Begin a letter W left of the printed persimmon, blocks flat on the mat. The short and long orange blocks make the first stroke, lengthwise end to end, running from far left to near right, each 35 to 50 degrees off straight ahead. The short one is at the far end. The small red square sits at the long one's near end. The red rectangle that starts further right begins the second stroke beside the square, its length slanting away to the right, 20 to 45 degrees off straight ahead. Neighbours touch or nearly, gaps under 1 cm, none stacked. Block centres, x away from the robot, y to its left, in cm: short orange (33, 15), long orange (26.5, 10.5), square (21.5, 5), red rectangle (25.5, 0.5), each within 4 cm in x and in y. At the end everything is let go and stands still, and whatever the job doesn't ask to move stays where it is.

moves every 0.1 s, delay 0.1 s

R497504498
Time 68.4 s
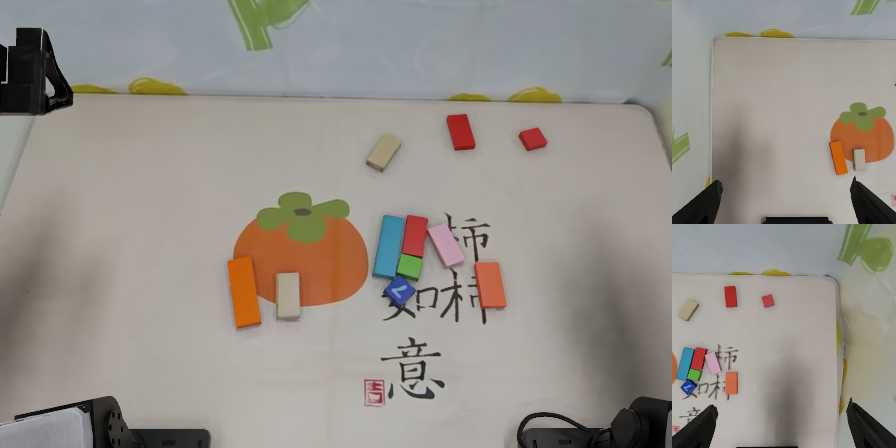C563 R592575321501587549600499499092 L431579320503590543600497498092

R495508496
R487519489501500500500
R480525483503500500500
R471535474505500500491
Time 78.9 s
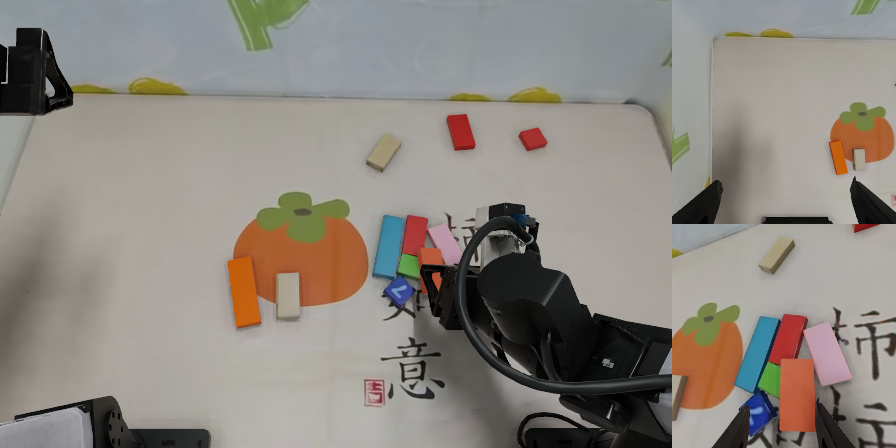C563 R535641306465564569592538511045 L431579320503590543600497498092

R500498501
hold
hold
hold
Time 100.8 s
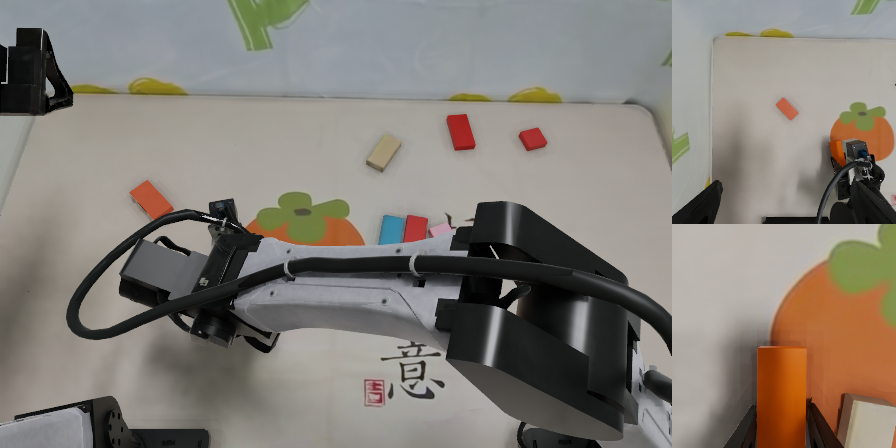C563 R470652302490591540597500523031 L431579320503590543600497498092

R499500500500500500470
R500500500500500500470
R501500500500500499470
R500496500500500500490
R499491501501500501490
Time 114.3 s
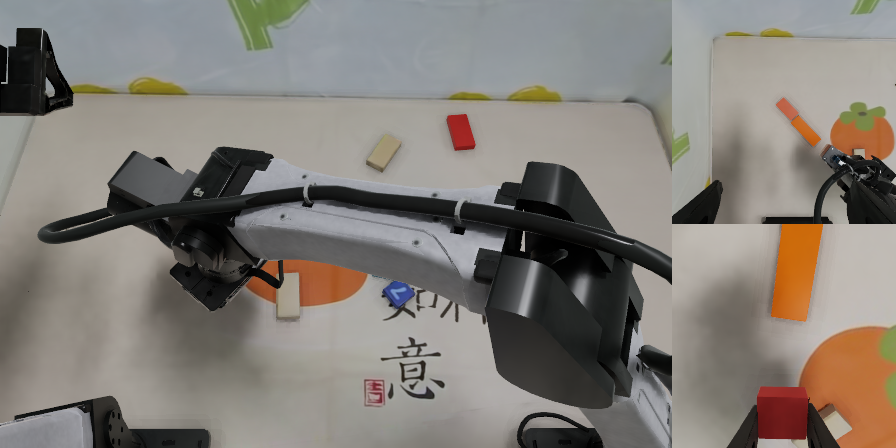C563 R465645302482597514564501577031 L431579320503590543600497498092

R485525517503508501490
R487513517503506501490
R486505519503504502490
R489500518503504502490
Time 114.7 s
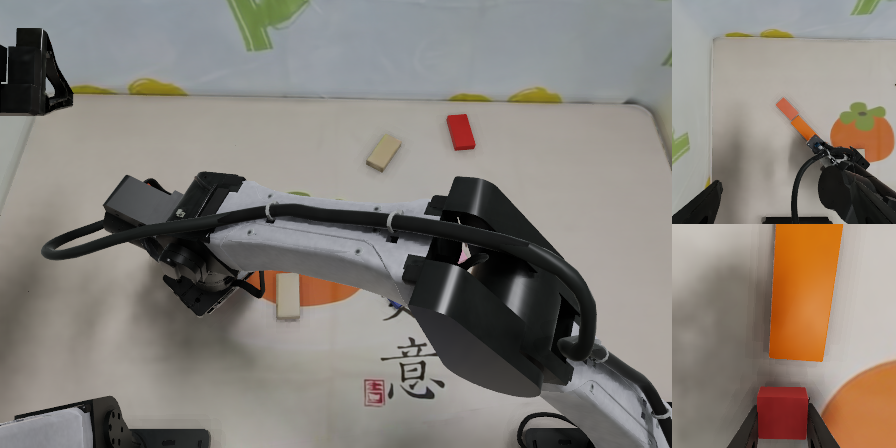C563 R460652304482597515567501574031 L431579320503590543600497498092

R495501515502504500490
R499500512502503500490
R501500511502503500490
R502500510502503500490
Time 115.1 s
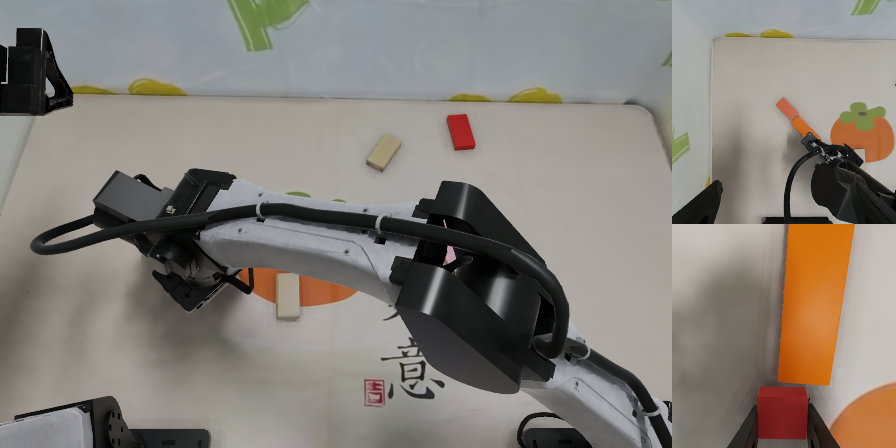C563 R458653305481597515567501574031 L431579320503590543600497498092

R502500510502503500490
R502500510502503500490
R502500510502503500490
R502500509502503500490
R501500506
R499500502
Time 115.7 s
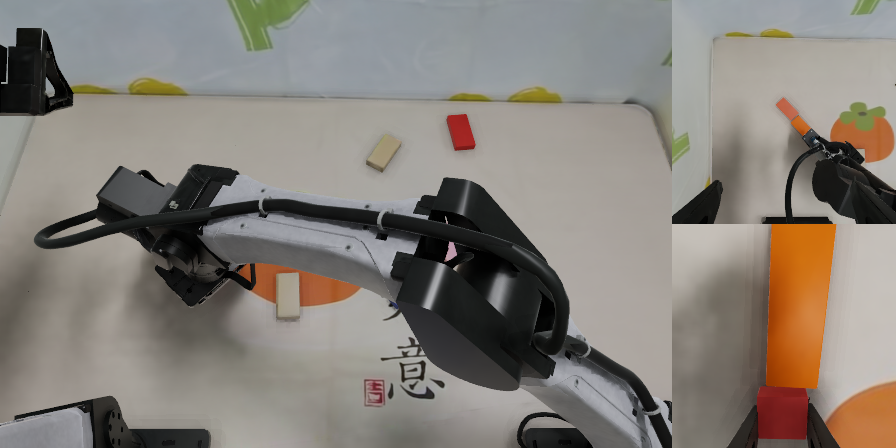C563 R459653308482597517569500573031 L431579320503590543600497498092

hold
hold
hold
hold
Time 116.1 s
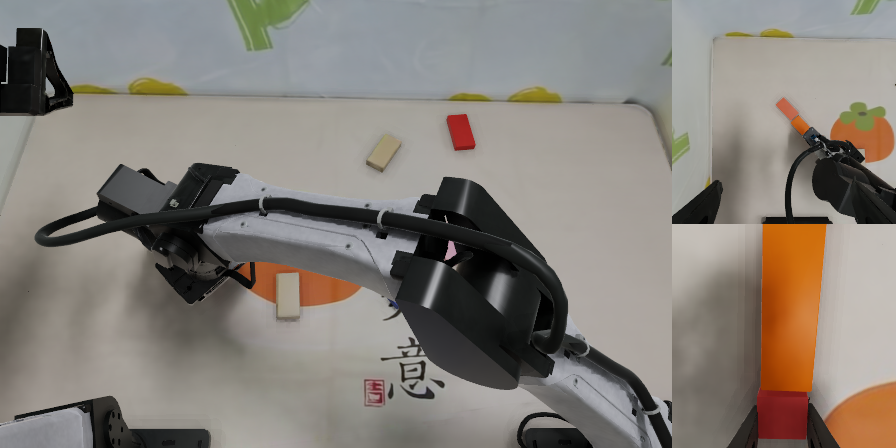C563 R458653308482597518569500572031 L431579320503590543600497498092

R500500499500500500536
R499500499500499500536
R500500499499499500528
R500498499
R499493499
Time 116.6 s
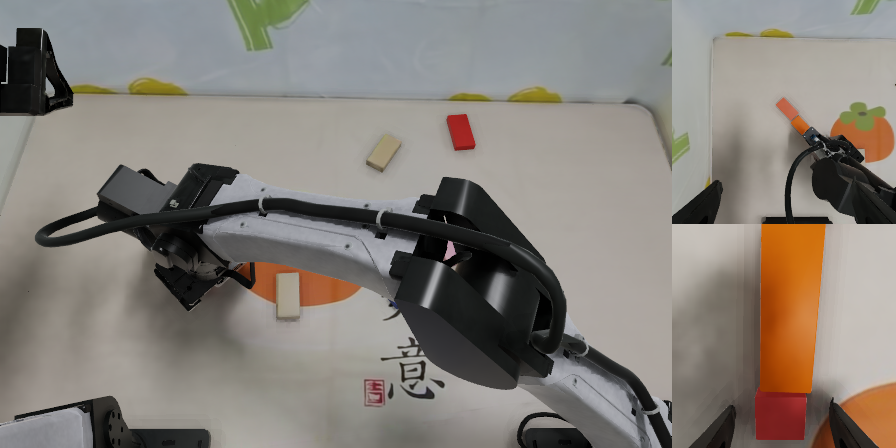C563 R458653308482597518569499572066 L431579320503590543600497498092

R498488499500499502500
R497477499501499503500
R497467499501499505500
R506455502502500505500
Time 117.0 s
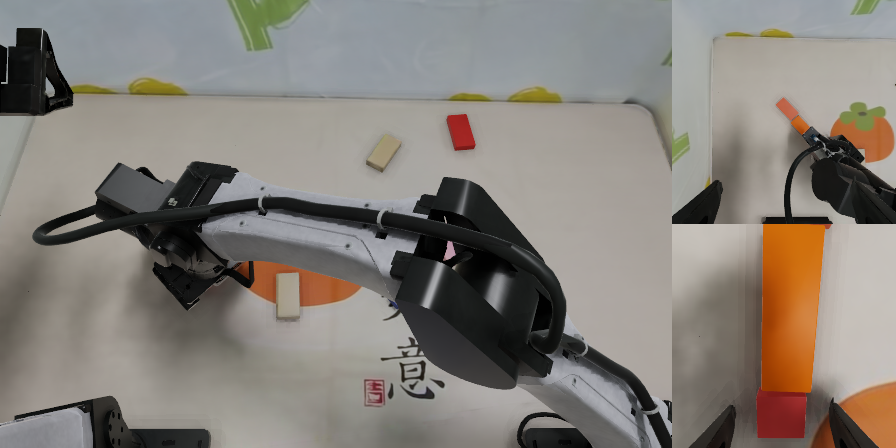C563 R458652308482597518569499572066 L431579320503590543600497498092

R515444505502501506500
R534440515504504507500
R552444526506508508500
R564459536507512508500
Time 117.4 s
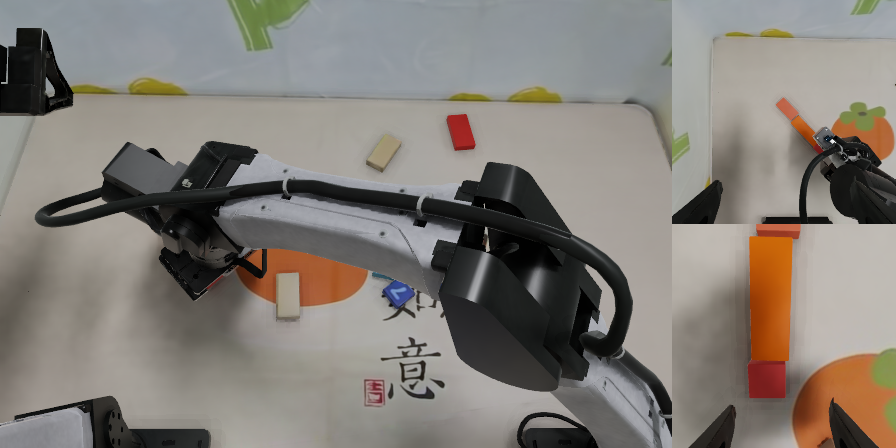C563 R466641312479595521573501569066 L431579320503590543600497498092

R571472539508513506500
R573482538508513505500
R573486536508513504500
R572485536509513504500
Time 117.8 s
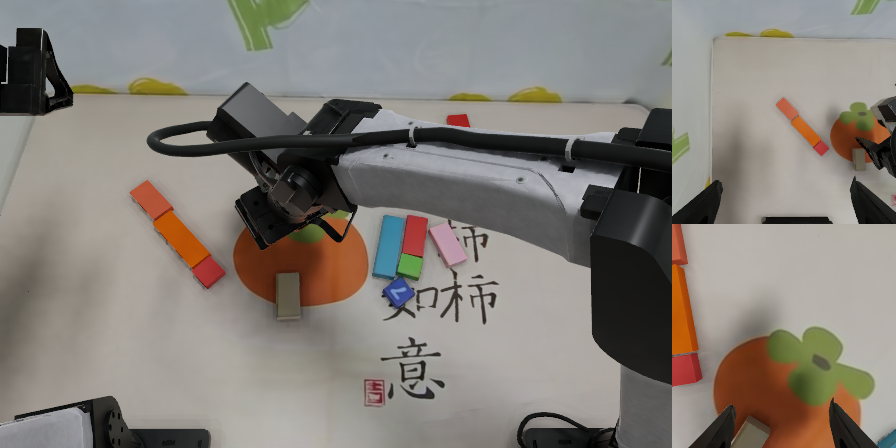C563 R492638328477591534585502552066 L431579320503590543600497498092

R571484536510513504500
R571485535510513503500
R571486534510513503500
R571487534510512502500
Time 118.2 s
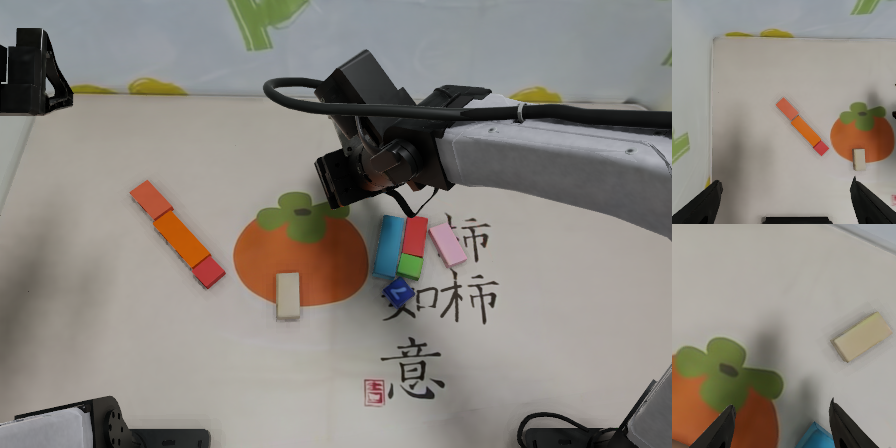C563 R512637341480587545593502538066 L431579320503590543600497498092

R571488533510512501500
R570490533510512501500
R569492533510512501500
R562499531509510500500
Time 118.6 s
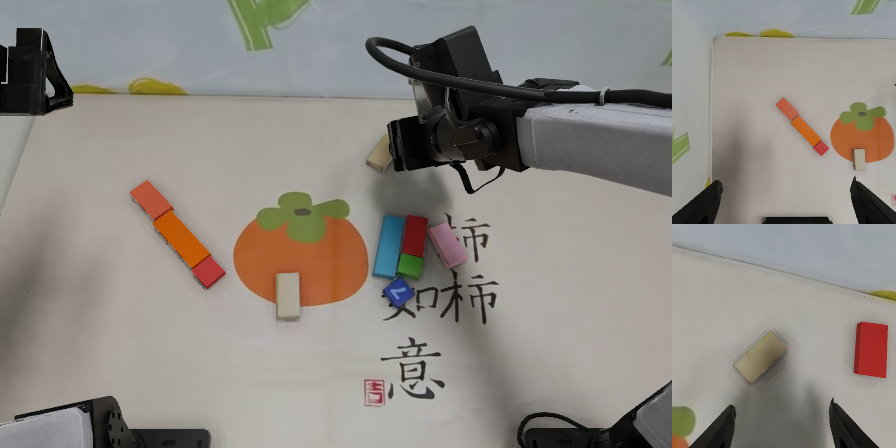C563 R536636356488581557598501520066 L431579320503590543600497498092

R555504529507508500500
R538514521504503499500
R526528514
R511530504497497498500
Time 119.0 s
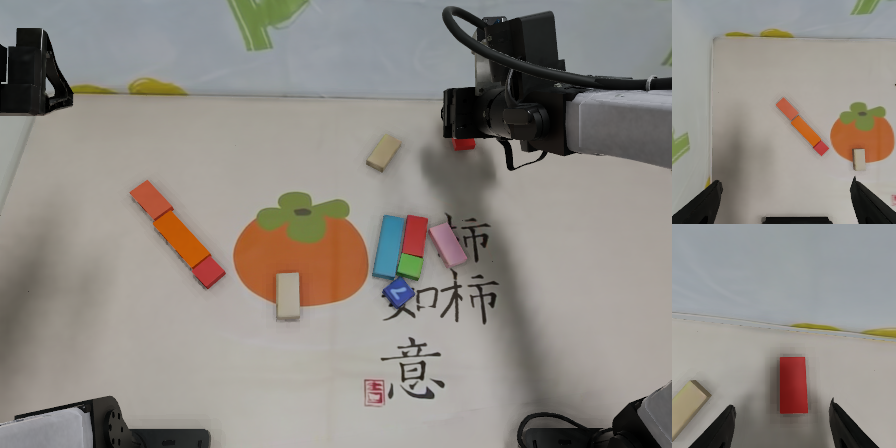C563 R552639368495575566600499509066 L431579320503590543600497498092

R503524498496496499500
R499512495498497500500
R499505495499497501500
R499503495499497501500
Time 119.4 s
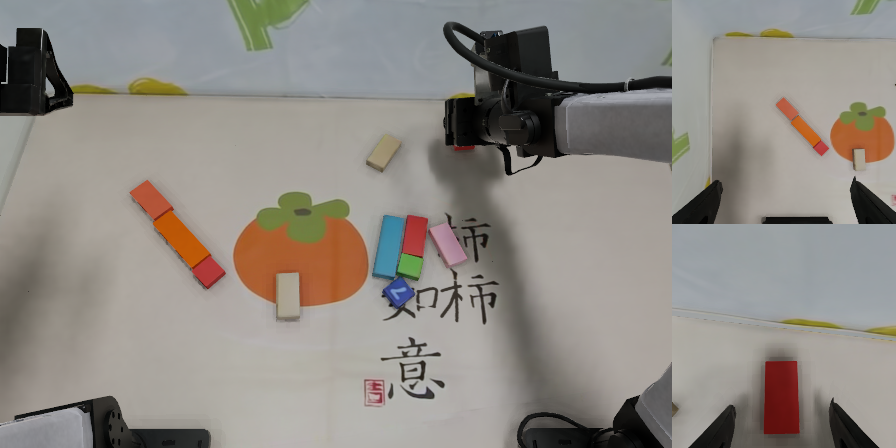C563 R552643369495576565600499509066 L431579320503590543600497498092

R500503494499497501500
R500503494
R500504493
R500503494
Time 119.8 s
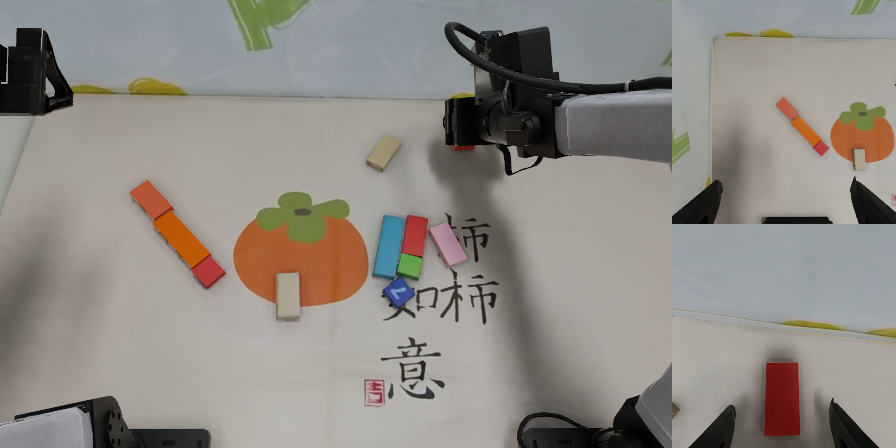C563 R552644368494577564599499511066 L431579320503590543600497498092

R499499497
R499497499
R500496500
R500496500
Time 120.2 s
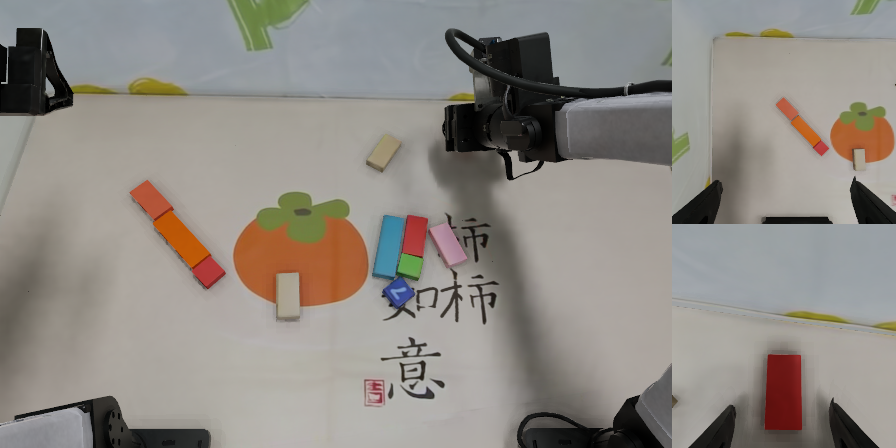C563 R552645367493577563599499512066 L431579320503590543600497498092

R500495501
R500495501
R500495501
R500496501
R500495501
R500496501
R500497500
hold
